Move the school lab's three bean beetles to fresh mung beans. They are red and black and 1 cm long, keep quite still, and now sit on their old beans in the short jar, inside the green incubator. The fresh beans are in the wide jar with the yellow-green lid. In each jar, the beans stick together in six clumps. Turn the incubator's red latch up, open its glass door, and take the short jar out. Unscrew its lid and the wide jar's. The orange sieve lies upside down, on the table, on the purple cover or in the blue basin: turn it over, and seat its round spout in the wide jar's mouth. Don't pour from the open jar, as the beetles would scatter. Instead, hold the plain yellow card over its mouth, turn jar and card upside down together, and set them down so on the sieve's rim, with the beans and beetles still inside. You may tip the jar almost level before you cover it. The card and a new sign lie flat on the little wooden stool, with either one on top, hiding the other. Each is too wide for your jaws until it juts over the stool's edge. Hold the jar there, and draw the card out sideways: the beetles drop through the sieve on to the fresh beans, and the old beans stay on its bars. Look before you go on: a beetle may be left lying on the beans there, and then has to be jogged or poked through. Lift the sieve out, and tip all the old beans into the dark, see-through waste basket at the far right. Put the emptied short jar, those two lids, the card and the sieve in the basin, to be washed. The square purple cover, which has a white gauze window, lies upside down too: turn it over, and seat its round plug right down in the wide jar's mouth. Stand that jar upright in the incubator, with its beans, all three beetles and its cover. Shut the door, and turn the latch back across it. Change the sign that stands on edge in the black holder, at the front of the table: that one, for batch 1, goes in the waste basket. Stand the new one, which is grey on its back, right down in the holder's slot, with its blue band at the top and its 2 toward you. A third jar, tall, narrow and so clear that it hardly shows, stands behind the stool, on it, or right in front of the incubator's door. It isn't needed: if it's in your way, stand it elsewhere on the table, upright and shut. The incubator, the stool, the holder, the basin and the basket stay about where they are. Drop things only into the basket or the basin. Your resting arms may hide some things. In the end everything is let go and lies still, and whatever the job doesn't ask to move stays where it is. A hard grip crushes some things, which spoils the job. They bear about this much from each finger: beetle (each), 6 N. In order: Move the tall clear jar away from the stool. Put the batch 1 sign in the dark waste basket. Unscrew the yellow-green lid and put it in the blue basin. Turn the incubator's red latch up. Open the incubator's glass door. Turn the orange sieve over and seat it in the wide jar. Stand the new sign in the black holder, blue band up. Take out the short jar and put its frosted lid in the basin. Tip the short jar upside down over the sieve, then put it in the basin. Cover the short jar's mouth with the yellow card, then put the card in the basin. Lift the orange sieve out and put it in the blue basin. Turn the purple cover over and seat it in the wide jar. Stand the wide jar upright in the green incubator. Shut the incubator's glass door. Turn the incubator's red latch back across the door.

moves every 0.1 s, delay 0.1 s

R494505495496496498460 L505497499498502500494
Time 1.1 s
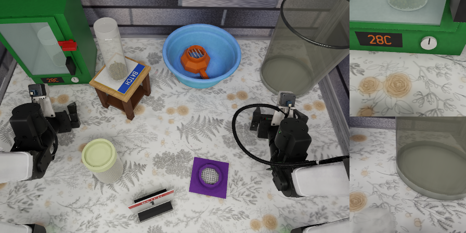C561 R576656348520530593598488483094 L414661351488546588599500514094

R487509490493491496460 L510495498496504500494
R479509481489486494474 L517483497496506500500
R472505476488481492495 L524470498497509500500
R468501473488479491500 L527460500499510500500
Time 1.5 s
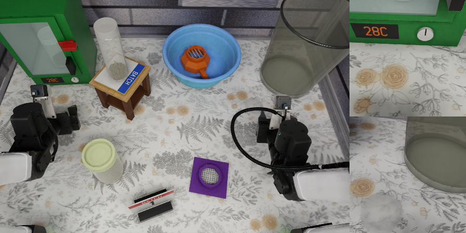C561 R573658344514535593598484492052 L417660349490550586599500512089

R467504472486478490500 L528459499498511501500
R476511477487483492500 L520475497496508501500
R477510478487483491500 L520477496496508501500
R475504479488482491500 L521475495496508501500
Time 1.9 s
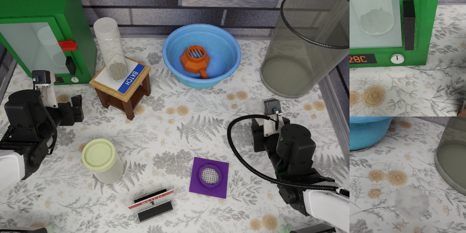C561 R564655338498541591597477512051 L424648350498548588600500503089

R477499483491485493500 L519475497497507500500
R475492483493484494500 L521465499499508500500
R474493482492483493500 L522464498499508500500
R478494484493485494500 L519471497499507500500
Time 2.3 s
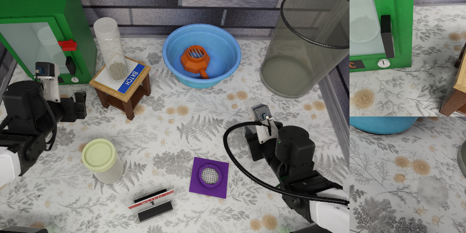C561 R557655332488549586592472529051 L430641350503551586600500496089

R477492482493484493500 L521467496500508500500
R475493480491483492500 L521465496499509501500
R479493483493485494500 L518470497499508501500
R477491482493484494500 L520464497500508500500
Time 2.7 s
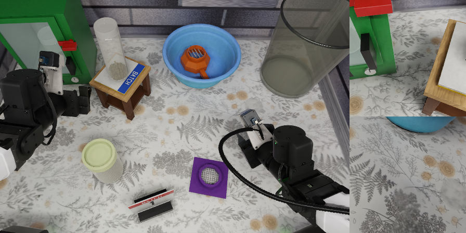C561 R550653327477555580584469545051 L436632349509552585599500489089

R476492479492483493500 L522464494500509500500
R479492482494486494500 L519469495500508500500
R477489481494484494500 L521466496500508500500
R476491478492483493500 L523466496498509501500
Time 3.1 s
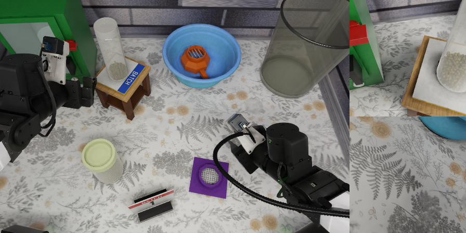C561 R543651321469562572574468559051 L441624349515552584598500482089

R470489474491479492500 L528460496498510501500
R469488473491478492500 L529459497498511501500
R479494479492484493500 L520475496497508501500
R480496477491484492500 L519479497497508501500
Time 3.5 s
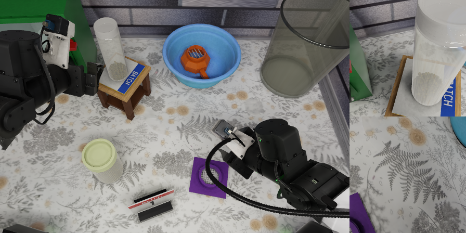C561 R534648315460569561558468575051 L449610349523551583596500473089

R478495475491483492500 L520477498497508501500
R481494480493486494500 L518479499499507500500
R480492479493484494500 L517481504501506500500
R478492477491483493500 L515489508501504500500
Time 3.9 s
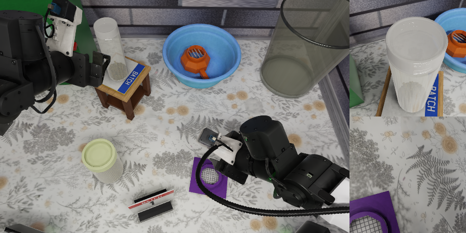C561 R527647309456576549544471585051 L455604350528552581595500468089

R471490472490479492500 L513491512501503500500
R469488470490477492500 L510490512503502499500
R472490468489477491500 L506490507503502499500
R473492467488477490500 L504489504504502499500
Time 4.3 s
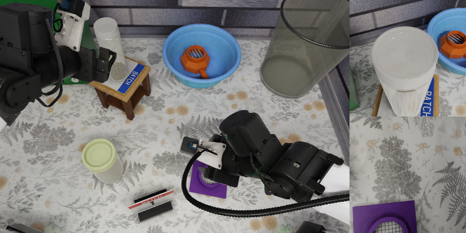C561 R518644302454582533524475594051 L457604352529553580594500466089

R474492466488477490500 L504488504504501499500
R475492465488476490500 L504488504504501499500
R476492465488476490500 L504488504504501499500
R477492465487476489500 L504488504504501499500
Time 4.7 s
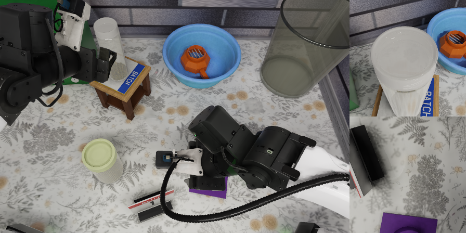C561 R507641294456589514499484599051 L458604353529553580594500466089

R477492466488477490500 L503489504504501499500
R480493469489480491500 L502492502503501499500
R487494473490484492500 L501496501
R491498478492488494500
